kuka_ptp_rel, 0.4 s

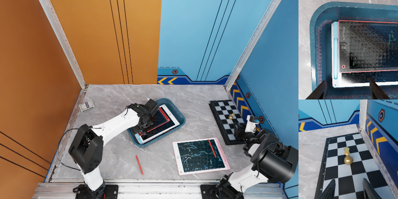R joints -44 93 27 40 -40 -12, 339 -485 89, 94 -2 -35, -6 -99 -11, 45. L joints -41 100 80 -57 -17 -70, 312 102 119, 35 8 -93, 50 -86 11, 70. Camera -126 54 875, 64 0 -77, 0 -100 0

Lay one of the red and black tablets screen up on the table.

R: PTP_REL {A1 -0.13, A2 -0.14, A3 0.02, A4 0.15, A5 -0.24, A6 -0.33}
R: GRIP(46.0)
L: PTP_REL {A1 0.00, A2 0.00, A3 0.00, A4 0.00, A5 0.13, A6 0.00}
L: GRIP(70.3)
